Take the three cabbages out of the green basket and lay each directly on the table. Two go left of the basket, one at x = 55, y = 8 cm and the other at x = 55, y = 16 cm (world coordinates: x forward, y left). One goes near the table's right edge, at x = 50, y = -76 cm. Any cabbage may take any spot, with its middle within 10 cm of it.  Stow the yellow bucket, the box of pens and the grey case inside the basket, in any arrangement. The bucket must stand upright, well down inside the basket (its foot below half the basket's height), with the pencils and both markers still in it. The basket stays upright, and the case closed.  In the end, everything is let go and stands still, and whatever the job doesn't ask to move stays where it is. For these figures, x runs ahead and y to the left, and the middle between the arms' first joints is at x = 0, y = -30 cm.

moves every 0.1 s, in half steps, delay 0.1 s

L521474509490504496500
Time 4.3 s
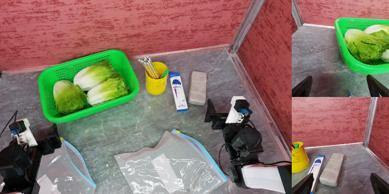C559 R565654340496506600600502504093 L402668318484533593597490520094

L540450519481506491500
L560418542458502481500
L566404557437494476500
L557446562409482473500
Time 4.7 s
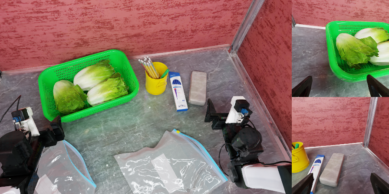C559 R565654340496506600600502504093 L409656325491540591598486516094

L545506550384472475500
L527578549374464480500
L516602551377462486500
L505596533404466495500
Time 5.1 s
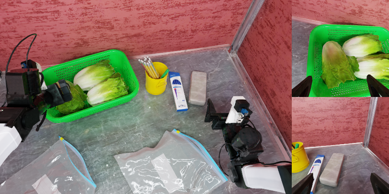C559 R565654340496506600600502504093 L418648349491575565594484531094

L491584503431474499500
L487558457453482503500
L486520461473488504500
L490500472487492504500
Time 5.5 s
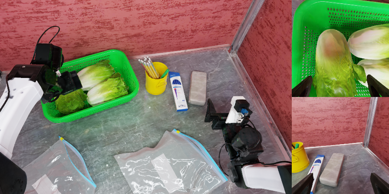C559 R565654340496506600600502504093 L419659352488590543590492542094

L490496484493494503500
L491494491495496503500
L491494492
L494494497
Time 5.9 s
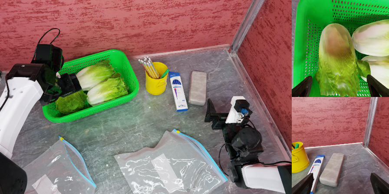C559 R565654340496506600600502504093 L418659350487591539590494544094

L496498499
hold
hold
L500506500
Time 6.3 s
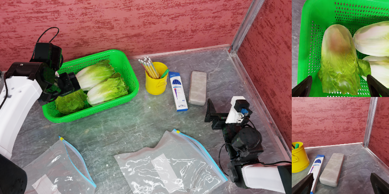C559 R565654340496506600600502504093 L418657350485591539589495545094

L500506500
hold
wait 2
L496530512
L490558523500498500500
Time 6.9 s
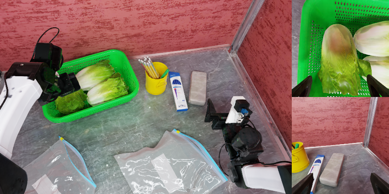C559 R565654340496506600600502504093 L418658350485591539589495545094

L489580531502496500500
L487590530
L485576530504494501500
L482558534506494501500
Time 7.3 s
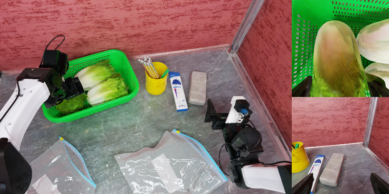C559 R565654340496506600600502504093 L417670353485592537589496545094

L483544530508494501500
L484538526506496501500
L487524516504496501500
L489514508
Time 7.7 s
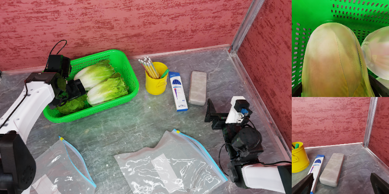C559 R565654340496506600600502504093 L416677357484591538588496547094

L491506505502498500460
L491502505504498501460
L493502503504498501460
L491502503504498501460
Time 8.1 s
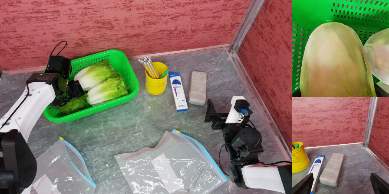C559 R565654340496506600600502504093 L416679357484591538588496547080

L492480501502498500460
L490458498500498498460
L494430501
L497402508
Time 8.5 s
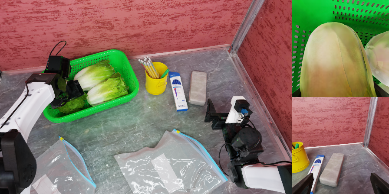C559 R565654340496506600600502504093 L415678358483591538588496548080

L509376520508504499490
L518374517509508497490
L502368500515514496490
L486362488519518495490
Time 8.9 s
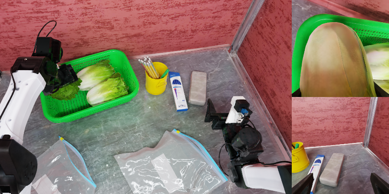C559 R565654340496506600600502504093 L414656364483587547588491547080

L442372456516526490490
L402354440516528488490
L373380423510528485490
L368422416503530484490
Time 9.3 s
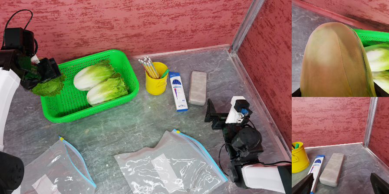C559 R565654340496506600600502504093 L397643356491586550589485542080

L386486415491530478490
L406532416484532473490
L445568428494536475490
L473604439504538478490
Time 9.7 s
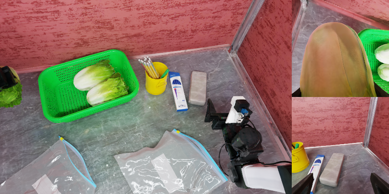C559 R565654340496506600600502504093 L374644344499589545590481540080

L524614461509540483490
L553568500526540492490
L558514540538536500490
L553492549542532503490
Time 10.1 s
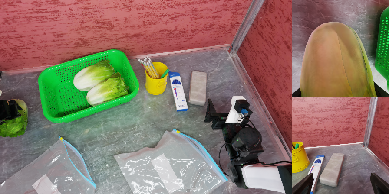C559 R565654340496506600600502504093 L375675331516593533591473531080

L539488545538524504490
L531494535530520503490
L523494532524516502490
L522496528520514501490
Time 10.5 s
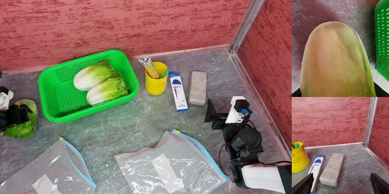C559 R565654340496506600600502504093 L378679333517590540593472523080

L523492520516512499490
L524490514512510498490
L525490508509510497514
L523490506505510497514
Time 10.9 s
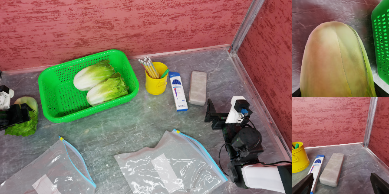C559 R565654340496506600600502504093 L378680336517588545594472520080

L526490504505508497512
L523486506505508497500
L520486503505508497500
L514484504505506497500
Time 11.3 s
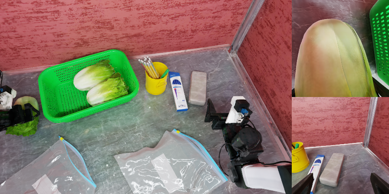C559 R565654340496506600600502504093 L379681336518588545594472518092

L508484501
L504486501
L502488500
L500492500
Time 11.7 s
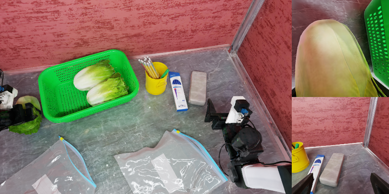C559 R565654340496506600600502504093 L381680336520587546594470516092

L498496500
hold
hold
hold
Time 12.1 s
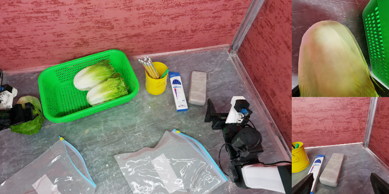C559 R565654340496506600600502504093 L381679336520587546594470515092

hold
L498498502
L495480495
L492460487
L489436478504500503500
L490414476505502505500
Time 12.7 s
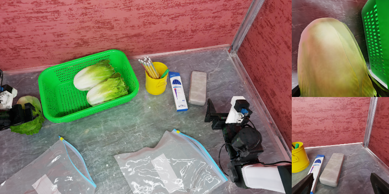C559 R565654340496506600600502504093 L382677335521587545594470515092

L494402477509512508500
L500400478508522511500
L531406487510544514500
L558412495511560518500
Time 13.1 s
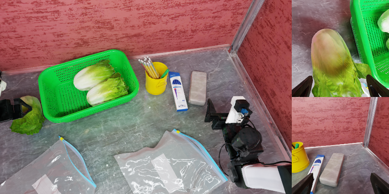C559 R565654340496506600600502504093 L381661333519585549596474507092

L595430515513576518500
L627446531515586521500
L649474546515590519500
L649504555515590519500
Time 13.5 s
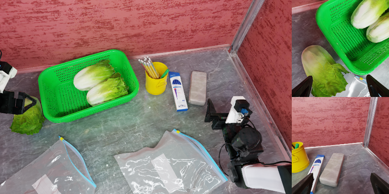C559 R565654340496506600600502504093 L394647337527583549595487470092

L640538561514586516500
L633564564512584516500
L630568564516582517500
L630562564522582516500
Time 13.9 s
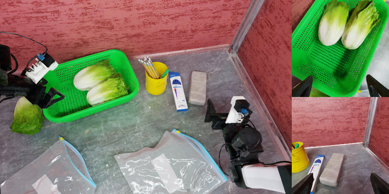C559 R565654340496506600600502504093 L421648348541581541568502427092

L618556558526580514500
L609556554526576512500
L584554542521560509500
L568554533513546506500
